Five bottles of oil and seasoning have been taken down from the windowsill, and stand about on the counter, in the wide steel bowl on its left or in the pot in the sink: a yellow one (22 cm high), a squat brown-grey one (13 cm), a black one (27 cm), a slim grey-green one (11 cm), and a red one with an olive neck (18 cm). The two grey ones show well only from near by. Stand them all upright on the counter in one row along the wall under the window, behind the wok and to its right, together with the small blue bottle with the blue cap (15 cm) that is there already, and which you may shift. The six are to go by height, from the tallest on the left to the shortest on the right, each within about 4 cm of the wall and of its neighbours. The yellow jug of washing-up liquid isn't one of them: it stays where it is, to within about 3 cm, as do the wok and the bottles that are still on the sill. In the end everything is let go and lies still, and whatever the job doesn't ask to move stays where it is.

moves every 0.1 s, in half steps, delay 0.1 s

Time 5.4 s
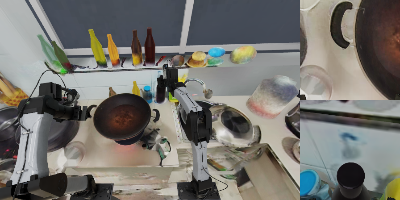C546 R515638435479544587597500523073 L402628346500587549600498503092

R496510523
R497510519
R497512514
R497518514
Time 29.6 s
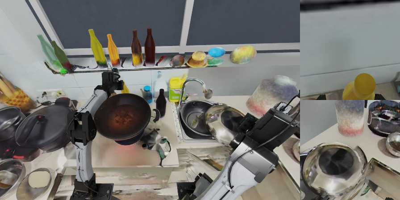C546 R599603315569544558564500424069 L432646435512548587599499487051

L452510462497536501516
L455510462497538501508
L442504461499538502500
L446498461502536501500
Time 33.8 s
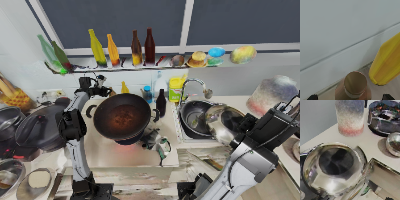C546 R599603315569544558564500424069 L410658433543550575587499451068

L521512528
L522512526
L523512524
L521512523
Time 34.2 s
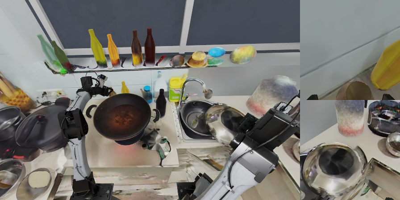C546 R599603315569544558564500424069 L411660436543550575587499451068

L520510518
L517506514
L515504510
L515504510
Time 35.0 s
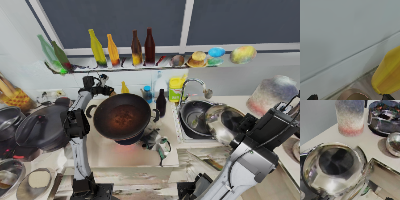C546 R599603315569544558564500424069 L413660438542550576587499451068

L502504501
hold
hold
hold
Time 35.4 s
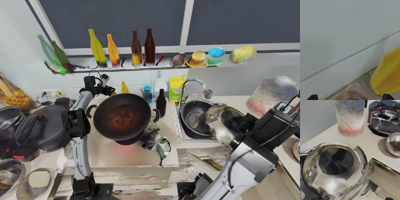C546 R599603315569544558564500424069 L414661438542550575588499452068

L498500499500502500460
L498500499500502500460
L497500501500502500466
L498500499500500500483
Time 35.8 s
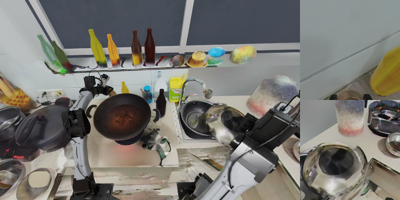C546 R599603315569544558564500424069 L414661438542551575588498452027

L500500500500500500487
L498500499500500500488
L498500499500500500488
L499482497502500501490
L502464496506502501490
L505428491508500502490
L508394486509498500490
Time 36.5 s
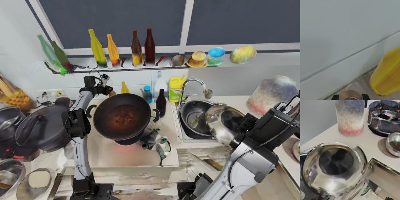C546 R599603315569544558564500424069 L414661438542552574588498452025

L512350479513494501490
L511354488521496503490
L521324482527496501490
L520344479524498502490
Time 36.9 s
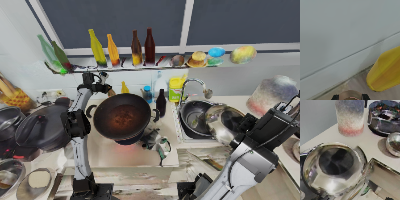C546 R599603315569544558564500424069 L414656436540555573589496454025

L520352481525498500490
L525324471530496500490
L522338469525496500490
L519344474527498501490
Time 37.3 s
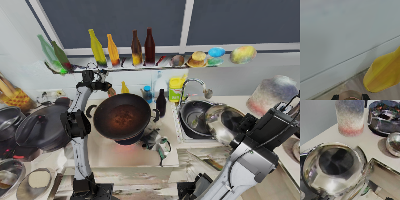C546 R599603315569544558564500424069 L415650435539555574590496456025

L516358479529500502490
L521334466528496499490
L521346466525496500490
L521350470527498501490
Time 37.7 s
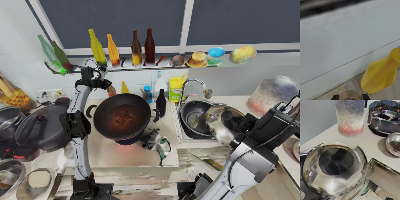C546 R599603315569544558564500424069 L417644434538554575590497457025

L517362473527500501490
L528338458528496499490
L525346459526496498490
L523350462528498499490
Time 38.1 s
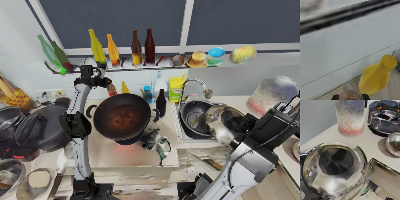C546 R599603315569544558564500424069 L418639433537553576591497458025

L517360468528500499490
L525336454529496498490
L523350458526496498490
L523360462526498498490
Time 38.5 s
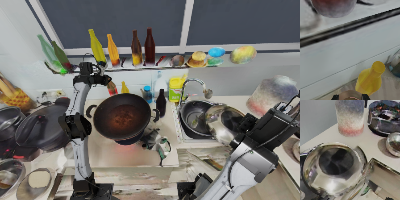C546 R599603315569544558564500424069 L420631431536551578591497459025

L542338448528494495490
L534352450525494496490
L528362454527496497490
L540336444531494494490
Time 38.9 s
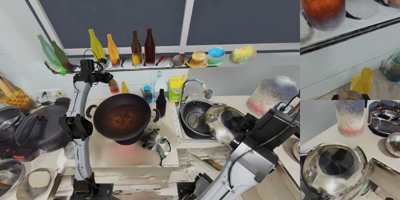C546 R599603315569544558564500424069 L425625429536549579592497461025

L526354448527494497490
L550362450523494492490
L568368451523492487490
L580374457524492486490
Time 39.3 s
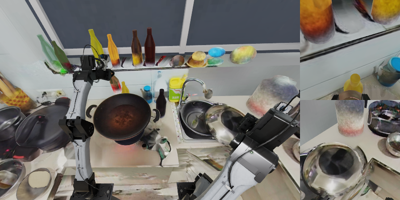C546 R599603315569544558564500424069 L431615426535546582593497462025

L560402462518492487490
L549424477516490488490
L545438493517488489490
L548456504515488490490
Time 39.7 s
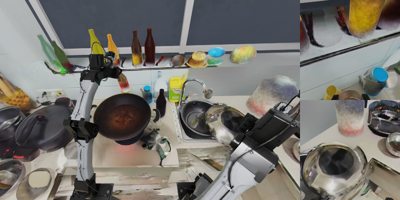C546 R599603315569544558564500424069 L444611425537541583592493463025

L540466497508490493490
L539488503505492496490
L534512517504492497490
L531528526503490499490
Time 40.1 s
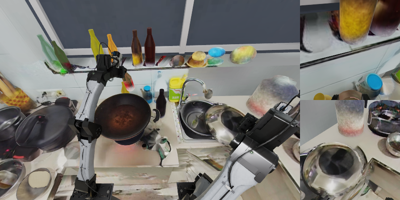C546 R599603315569544558564500424069 L451612426536540584593492465025

L524526518500492500490
L522540519497492501490
L521550523496492503490
L522560526495492504490
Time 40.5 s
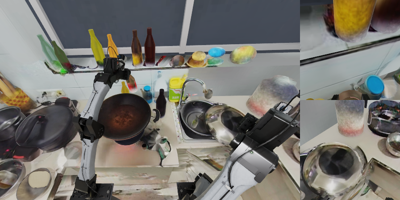C546 R599603315569544558564500424069 L456620431533541585594492467025

L520546518496494503490
L517548519498494504490
L514546521500494504490
L513548523500494504490
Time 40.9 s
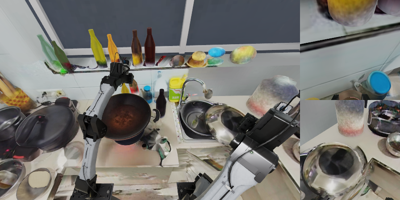C546 R599603315569544558564500424069 L459632435531546583595493469025

L512562525499494506490
L511570526500494509490
L509552521501494507490
L507548517501496507490
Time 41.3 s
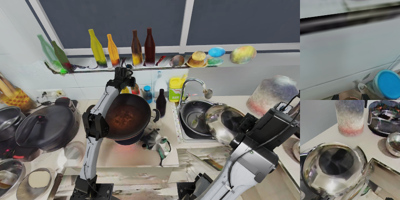C546 R599603315569544558564500424069 L461644439528549583596495471025

L507538517503496506490
L506526515506496506490
L506526510505498507490
L505524507503498506490
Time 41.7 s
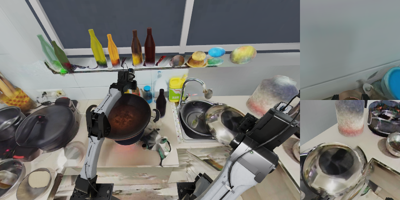C546 R599603315569544558564500424069 L461653442526551582596496472025

L506518506504498505490
L506514506504498505490
L505504503504498505490
L504500500
